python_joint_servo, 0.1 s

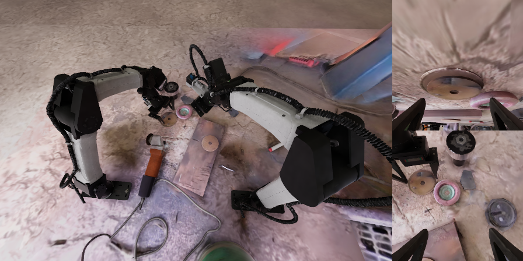R joints 30 101 76 -31 -11 -22, 379 -61 144, 39 43 -81, 80 -60 7, 85. L joints -20 129 98 -62 21 -84, 372 109 30, -16 -32 -94, 90 -43 -1, 90. Camera 22 -81 626, 41 5 -91, 7 -100 -3
right.servo_j([0.515, 1.759, 1.326, -0.537, -0.189, -0.379])
right.gripper.move(0.085)
left.servo_j([-0.354, 2.252, 1.717, -1.075, 0.359, -1.473])
left.gripper.move(0.090)

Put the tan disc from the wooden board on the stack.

right.servo_j([0.464, 1.831, 1.388, -0.672, -0.147, -0.343])
right.gripper.move(0.080)
left.servo_j([-0.451, 2.175, 1.770, -1.184, 0.304, -1.542])
